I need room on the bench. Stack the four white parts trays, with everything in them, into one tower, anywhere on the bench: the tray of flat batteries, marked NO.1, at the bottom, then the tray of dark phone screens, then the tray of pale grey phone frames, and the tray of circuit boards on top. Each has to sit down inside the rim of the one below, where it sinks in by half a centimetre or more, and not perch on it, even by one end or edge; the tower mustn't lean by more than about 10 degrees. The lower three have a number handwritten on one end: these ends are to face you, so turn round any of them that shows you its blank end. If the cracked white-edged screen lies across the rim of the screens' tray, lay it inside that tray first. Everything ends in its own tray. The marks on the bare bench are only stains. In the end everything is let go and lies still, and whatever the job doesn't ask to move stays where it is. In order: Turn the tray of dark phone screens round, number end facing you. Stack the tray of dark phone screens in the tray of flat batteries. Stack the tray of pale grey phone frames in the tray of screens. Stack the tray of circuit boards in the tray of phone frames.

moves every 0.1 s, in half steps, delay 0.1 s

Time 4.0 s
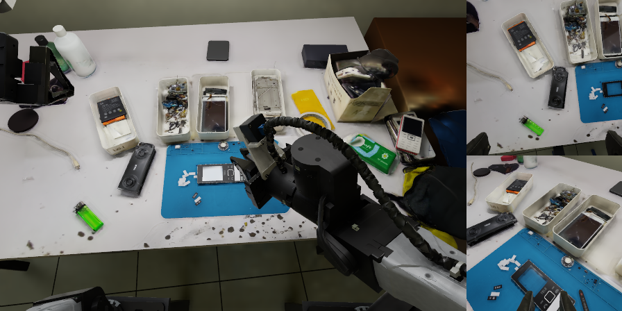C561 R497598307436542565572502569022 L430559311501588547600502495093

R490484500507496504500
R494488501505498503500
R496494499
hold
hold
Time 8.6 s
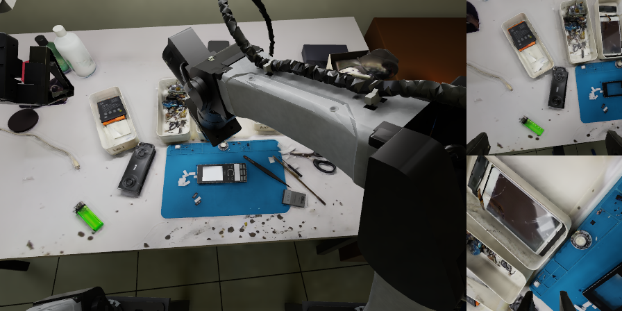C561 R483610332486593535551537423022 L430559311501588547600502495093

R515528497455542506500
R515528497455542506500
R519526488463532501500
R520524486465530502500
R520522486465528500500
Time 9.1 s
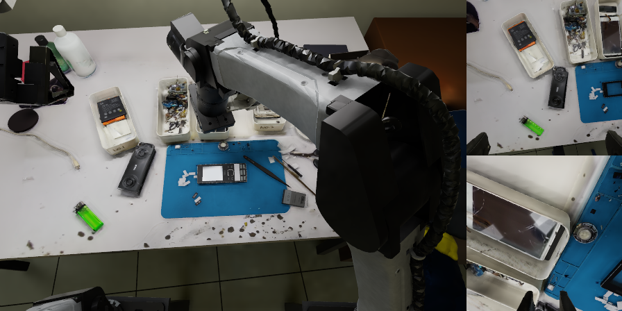C561 R482613335484597521531525408022 L430559311501588547600502495093

R516520494467528500500
R518522494467528500500
R519524490465530500500
R519522488467526498500
R520520486472520497500
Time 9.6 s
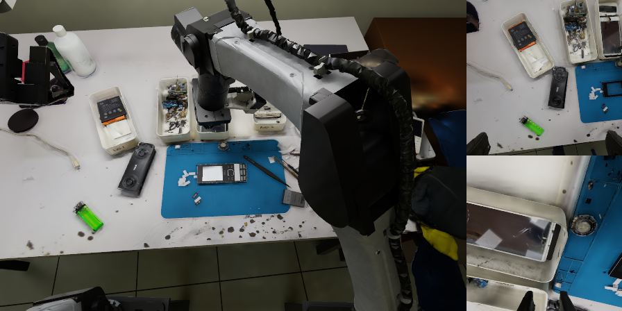C561 R481614338481598511516514402022 L430559311501588547600502495093

R523518481477514494500
R523514481481510493500
R523514483485508492500
R522514487487506493500
R522514487487506493500
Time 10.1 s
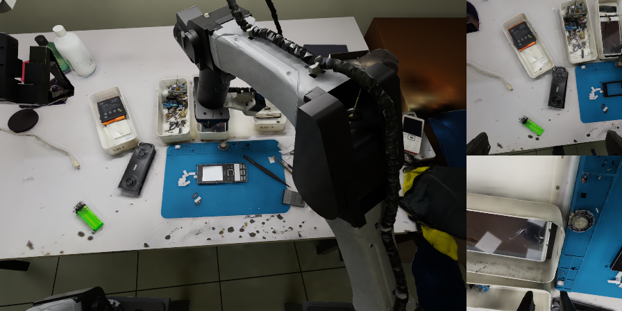C561 R481615337480598507510509401022 L430559311501588547600502495093

R521512489489504493500
R516510492491502494500
R508504494495502497500
R503500497
hold
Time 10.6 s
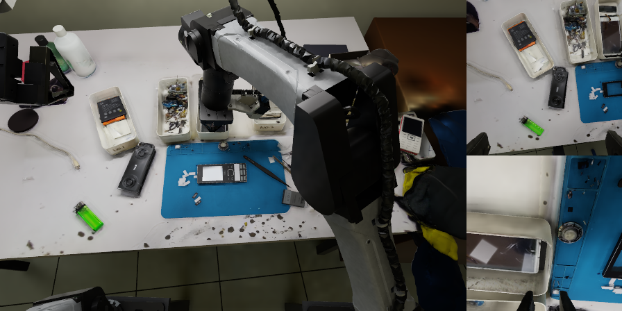C561 R483616336483598502508504400022 L430559311501588547600502495093

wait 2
R502502499
R504504499502498500500
R504526499
R504544499500498500500
R499544506
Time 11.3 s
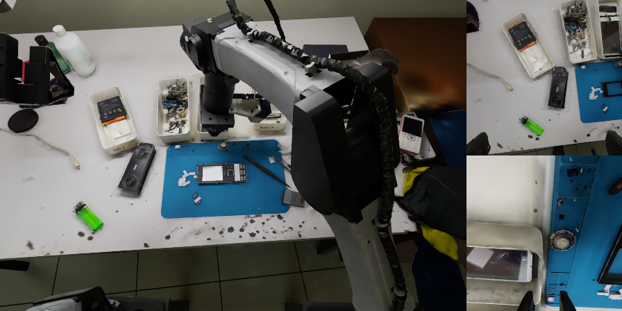C561 R485621334485599499508500400022 L430559311501588547600502495093

R493534513505498503500
R491524512507498504500
R494520509505498503500
R495516505
R495508505
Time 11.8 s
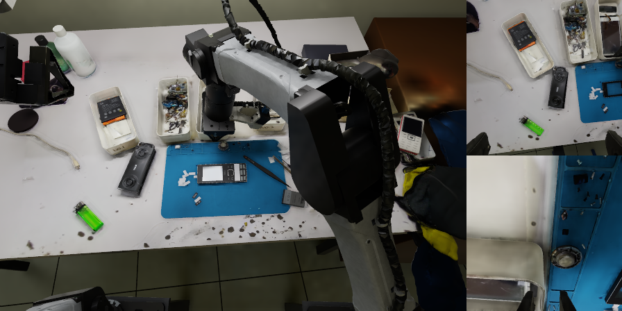C561 R484625335484599501508502400022 L430559311501588547600502495093

R495508503
R498508501
R498506501
hold
R498500501502498500478 L504504499500504500460
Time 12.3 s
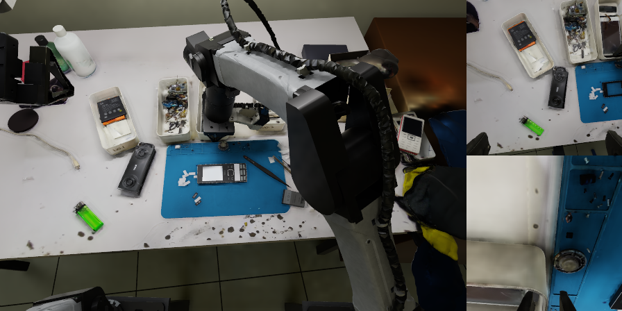C561 R484626335483599502508503400022 L430559311501588547600502495093

R498500500500498500478 L507506496500508500460
R500496498500498500493 L516514492501520502460
R504492491 L528518486503532503467
R507476487 L539520483505544505477
R510460484 L548516481507552504493
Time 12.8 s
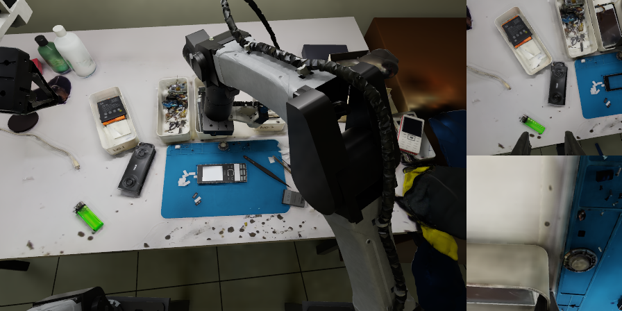C561 R484625337483598504508506400002 L431563309503589545599503487026

R519434474497496497499 L552518482509556504500
R529410466497496495499 L552520482509558504500
R545394458498492491500 L554522480509558504500
R555382460502488490499 L552520482509558504500
R545396478508490494499 L540510487508544502500
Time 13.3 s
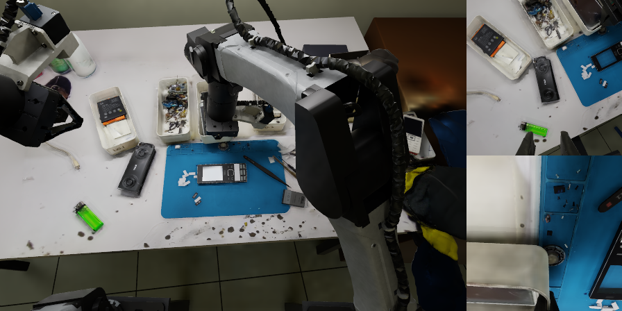C561 R487620331487599498511499401002 L439569305514589543590507457023

R551410484511488490499 L540512487508544502500
R558426483512486486499 L545516486508548502500
R553440486512486486499 L553524478506554501500
R546446489511488488499 L553524476508556502500
R532452497512490493499 L553522476508558502500
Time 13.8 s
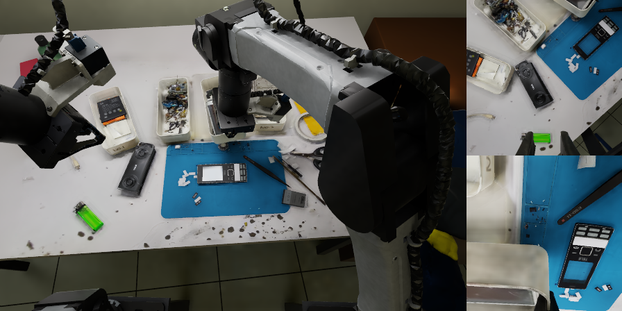C561 R495611326493600496519498402002 L445575302522590538574510434023

R522458503513490497499 L553522476508558502500
R515460506513482499499 L553522476508558502500
R513460507515474499499 L553524476506558501500
R510458511516454500499 L552524474506558501500
R510458511516436500499 L552524474506558499500
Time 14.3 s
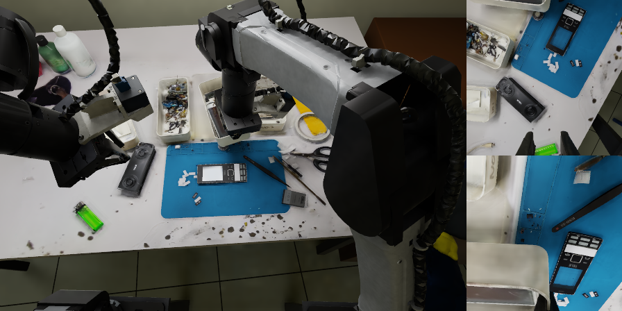C561 R497611325495600496530497405002 L453581298530590530547513413023

R510458511518408500499 L552526474504558499500
R510458511518388500499 L552526474504558499500
R508458510520374501499 L552526474504558501500
R508458510520366501499 L552530472502558500500
R508458510520362501499 L550534471500556500500
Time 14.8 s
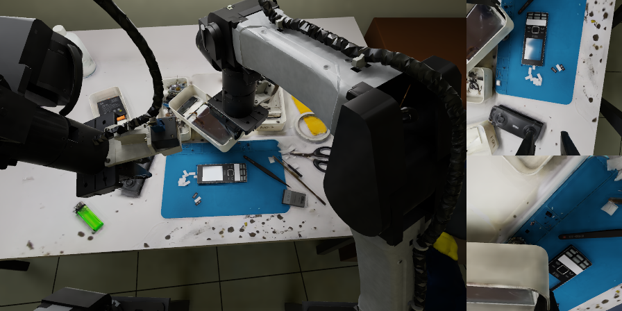C561 R497611326496600496583501444002 L463588294536591520510517402023

R506458510520362501499 L548534471500556500500
R506458510518400502499 L536522478499540498500
R504458507516406502499 L534518479499536498500
R502458507516414504499 L531516481499534498500
R502458507516416504499 L532520477496534499500
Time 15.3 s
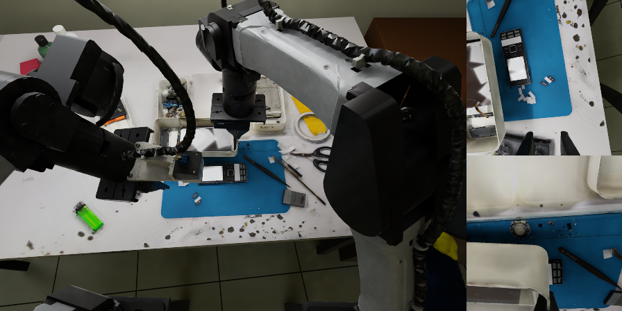C561 R498611326497600496600503502002 L468592292537592512486519403023

R501458506513436505499 L524516479495526497500
R501458506513440505499 L521514480495522497500
R501458506513442505499 L519512480497520497500
R501458506513438505499 L522512479495522497500
R501458506513438505499 L522512479494520499500
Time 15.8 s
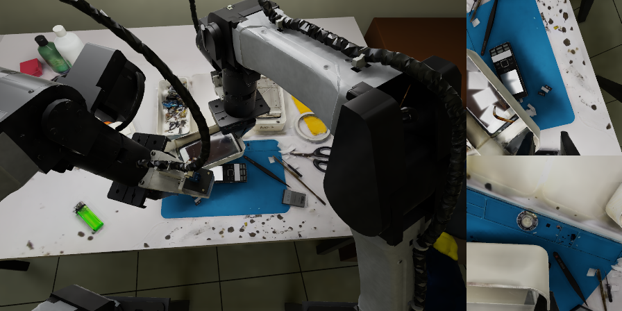C561 R498611326498600497591503542002 L472595290537592508471519406023

R499458506513450505499 L517510481494516499500
R499458506513428505499 L515510481494516499500
R499458506513404505499 L513510482494514499500
R499458506513402505499 L510508484492510498500
R499456506513410505499 L508506483492508498500
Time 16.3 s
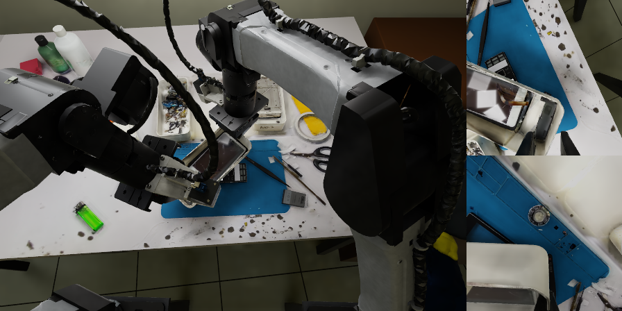C561 R498611326499600498560503580002 L474597289537593505463519409023

R499456506513438507499 L506504485492506498500
R499458506511464507499 L506504485493504496500
R497458503511482507499 L504504484493504496500
R499458504511492507499 L504502484493504496500
R499458506511496507499 L506502485493502496500
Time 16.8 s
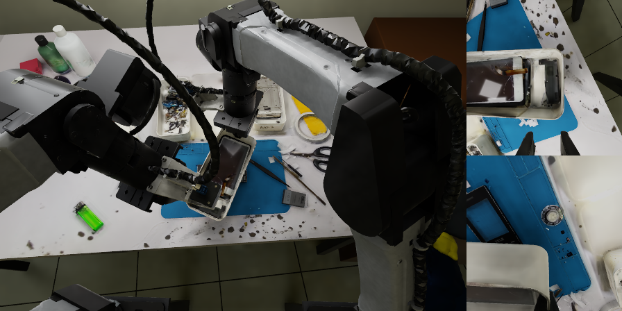C561 R498611326499600498537502593002 L475597289537593504461519410023

R499458504509498506499 L503500486494502499500
R499462504507500506499 L502502490
R500474502505500505499 L500502492
R498488501 L499500496
R498496500
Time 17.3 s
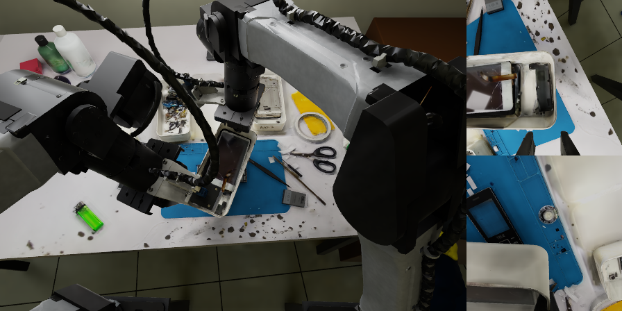C561 R498606327496600503536499593002 L475597288538592501460517410023

hold
hold
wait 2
L509500496500498500500
L517502490
L531518483498494500500
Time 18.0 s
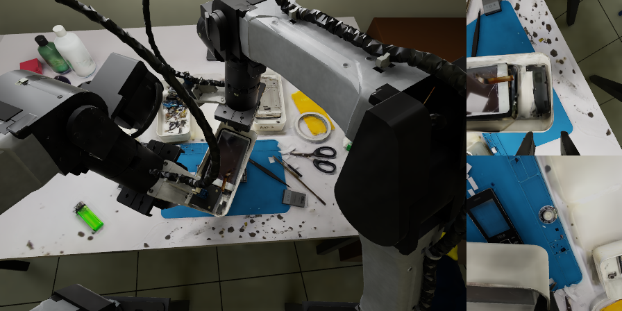C561 R498605327496600502536499593002 L476597286538593499459516410023

L537534484498490501500
L534546494500490502500
L529550509504488501500
L521546522506488499500
L519542525508490500500
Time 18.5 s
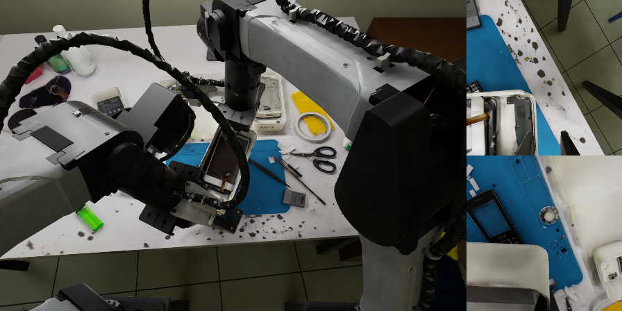C561 R498605327496600503536499593002 L482605281537593495459512409023

R499500496 L513532522508492502500
R498502491 L508526516508494502500
R495500488493502502499 L503520515505494503500
R493502488493502502499 L499518512505494503500
R493500488493504504499 L497516512503496505500
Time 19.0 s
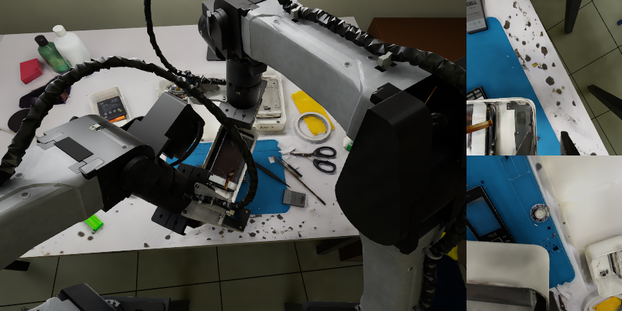C561 R499605329498600505535496593002 L485608283540592498461515409023

R493502488493502504499 L496516509503496505500
R493502488493502504499 L496514509503496505500
R493502488493502502499 L496514509503496505500
R493502488493502502499 L496514509503496505478
R495502488495502503499 L496512507503498505478
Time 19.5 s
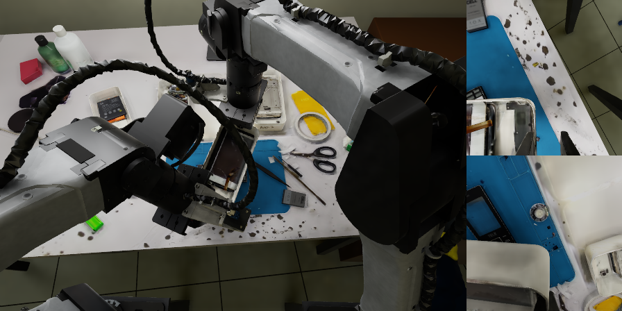C561 R499605328498600505536497593002 L485609283540592499462516409015

R494500492497500503520 L494510501499498506492
R495498495500498502520 L493508496
R503498505505496497515 L496498499
R513504524515496489500 L504486501
R517504531517496488500 L506484501503500495500
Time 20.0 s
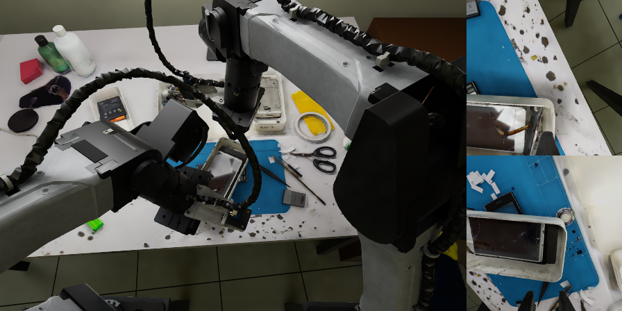C561 R496605323491599495538509592021 L484612284535593499463513408000

R519504531517496488500 L506484501503500495500
R520498528515498487500 L506484501503502495500
R519492523513498489500 L506486501
R517472516509498490500 L506490501
R515454514508498492500 L507492504
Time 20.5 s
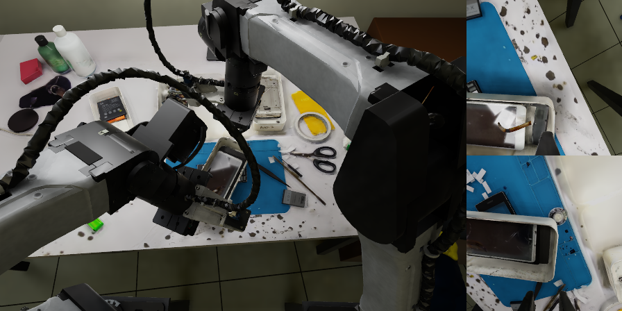C561 R497605325492600498538504593021 L484611283536593500463514408000

R514440512508500494500 L497492512501498496500
R519448498504502493500 L485494519501494496500
R521468491501504494500 L462496536501484496500
R520482486502506499500 L444498552502478499500
R517488488506506501500 L447498549502480499500
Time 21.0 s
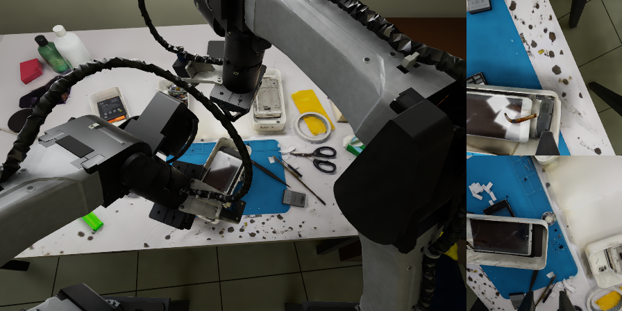C561 R496594327489599504537500593021 L481610287537593502468515406000

R515494489507508506500 L447498549502480499500
R509500498512508511500 L443500550500480498500
R503508503513510514500 L434504558499476498500
R500508508512510511500 L450506543498484500500
R497506514513510514500 L453508542498484500500
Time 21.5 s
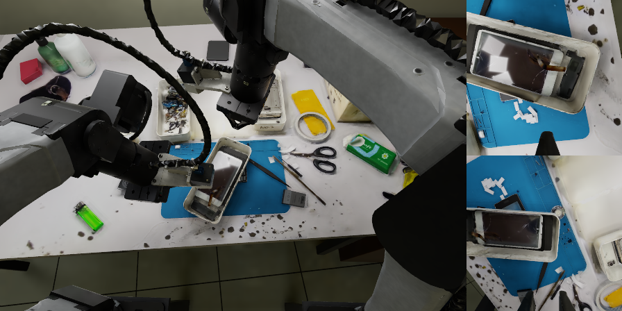C561 R498593321484598507539500592021 L467609299537592512488518402000

R497504514515512516500 L448506545499482498500
R501508506514512518500 L434506558499476498500
R502502511513512514500 L448508545499482498500
R498500516517512516500 L452506544499484498500
R498504516516514518500 L449506547499482498500
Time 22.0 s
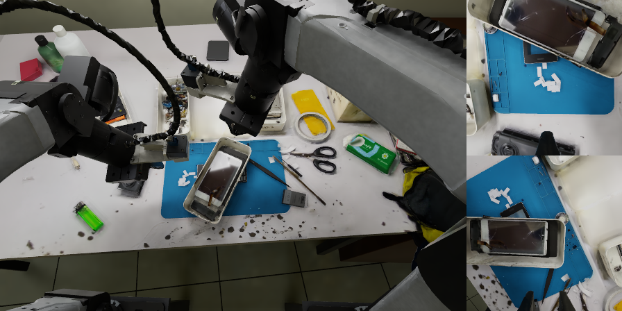C561 R497593319475596514542498591021 L457609307536592517501518402000

R502508509516514520500 L436506560500476498500
R501504515515514516500 L448508545499480498500
R498500518518514519500 L448508545500480498500
R496500517520514521500 L444508552500478498500
R498504510519516523500 L433508564501474496500
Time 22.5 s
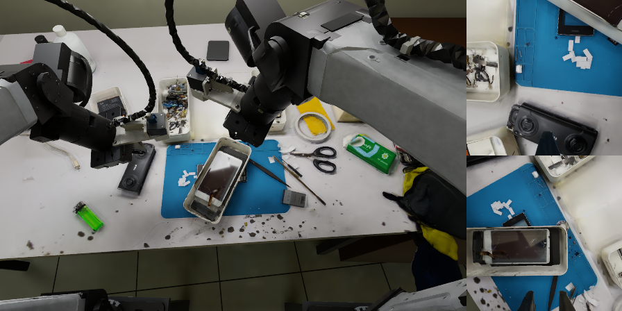C561 R497594316467592520546497589021 L448608316534591522514519403000

R498498516516514520500 L446510551500478498500
R495496519519514523500 L447512549499476496500
R495498519521516526500 L444514550497474495500
R497504512521516526500 L434516560497472495500
R495498511523518530500 L437530555493472494500
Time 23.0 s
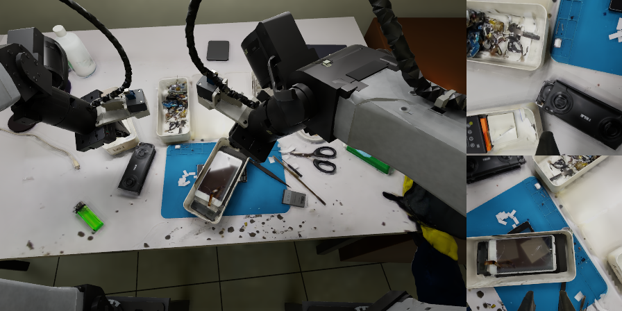C561 R497596312456585529551497586021 L435608328530591529530519407000

R492492515527520533500 L448536543491476494500
R493490519523518530500 L464536530491482494500
R491486520525518533500 L477536519491488494500
R489486518528518536500 L485536511491492494500
R492492508530520538500 L490528508493494494500
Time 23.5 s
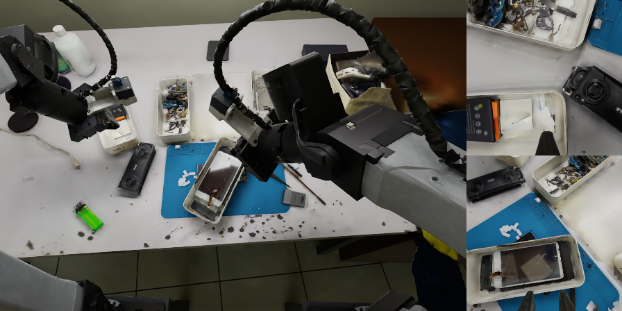C561 R497597309445572542558497581021 L429612333530591527539514409000

R491486510531522541500 L491524504495494497500
R487476519527516533500 L491516504497494497500
R486470523525516531500 L491514504
R488470522526518529500 L491514504
R492478515524516528500 L491514504
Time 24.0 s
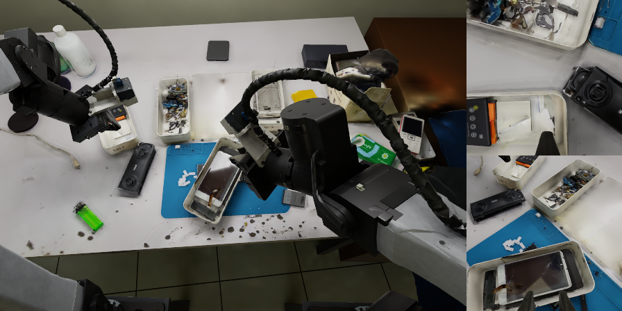C561 R496598307437558552563500577021 L429613333530592526540513409000

R497482514522518526500 L493514504
R500478518524520528500 L495510503
R500476518523518524500 L498504501
R501474521520516521500
R502470525517516514500
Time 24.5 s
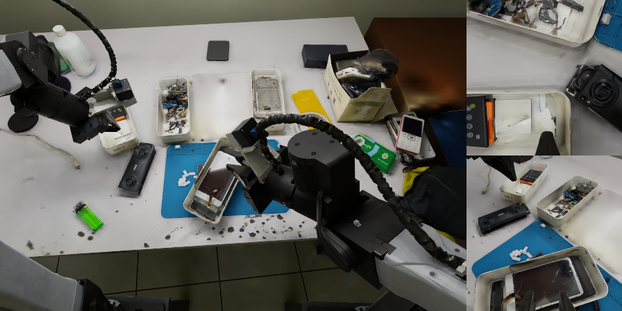C561 R495599304433546557566503575021 L428615334531592526542512410000

R504474524514514512500
R505482522511512507500
R508488518509512504500
R508492518507512504500
R506494516505510503500
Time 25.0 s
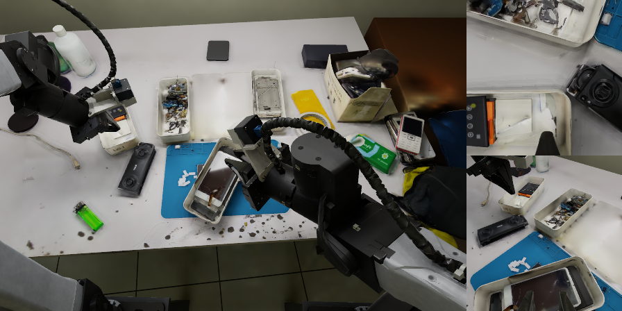C561 R495596306433540562568502573021 L428615334531592526542512410000

R503496511503506503500
R502500507
R501504502
R500506500
R500504500
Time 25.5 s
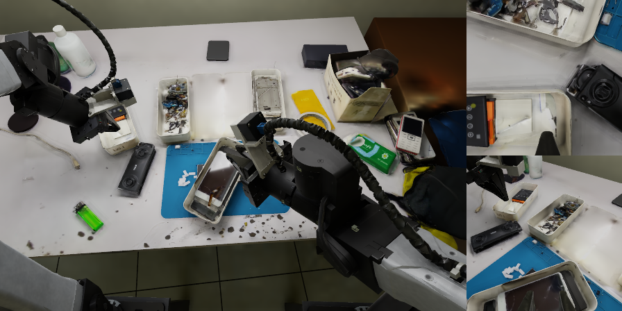C561 R495595307434538565570501571021 L428615334531592526542512410000

hold
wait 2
L502496499500502500521
L503490497500504500521
L514486483500510498516
L527482472500516498500
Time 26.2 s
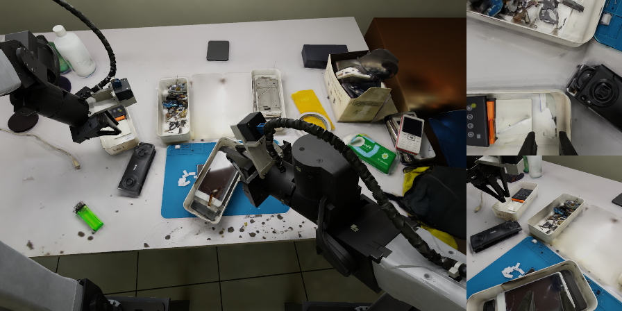C561 R495595307434538565570501571021 L428615334531591526541511410021

L547484450501526496500
L564484433501536494500
L556486440499532494500
L563490437500536492500
L566496432500538492500
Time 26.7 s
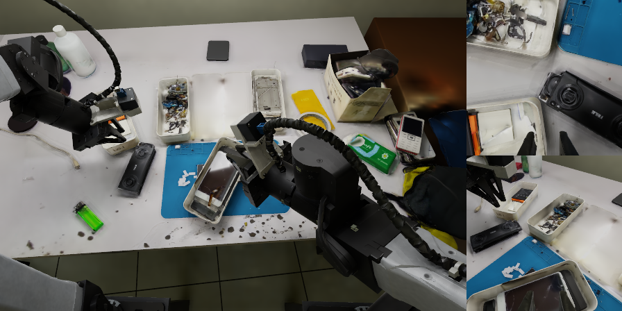C561 R495595307434538565570501571021 L434613327536591522530511405021

L562500433498534493500
L567496430500538492500
L567496428502540492500
L560498432500534492500
L563496429500536492500
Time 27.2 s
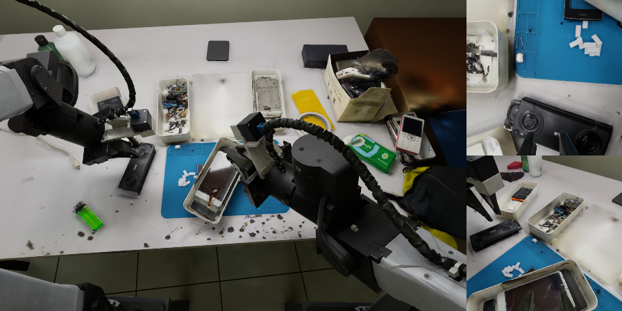C561 R495596307434538565570502571021 L445614316544589513508510401021

L565496427500538492500
L558498430498534493500
L561498426498536491500
L562498423498538491500
L555500427498534491500
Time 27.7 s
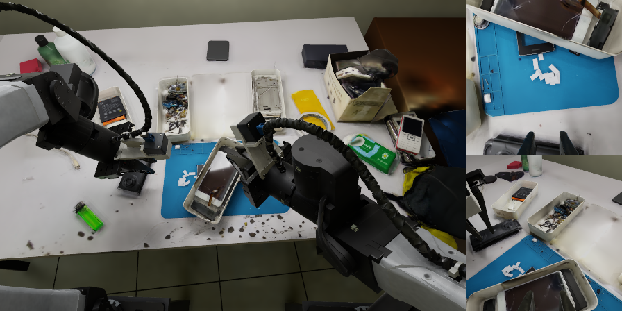C561 R495596307434539565570502571021 L455614306549587504489511401021

L555498427496534491500
L552498430496532491500
L550500430496532493500
L539500440495524495500
L531498448497520495500
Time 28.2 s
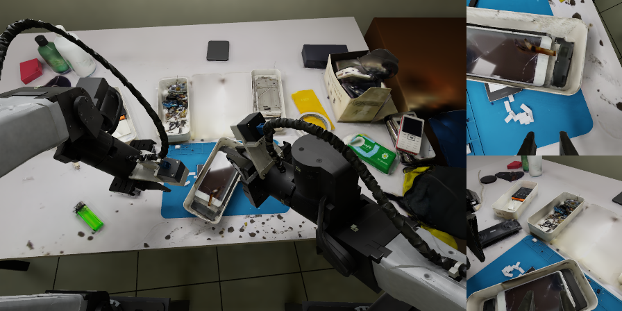C561 R495596307434539565570502571021 L464614297553585495471512405021

L526500453497518495500
L526500453495518495500
L524500454495516497500
L521500458495514497500
L518500459495512497500
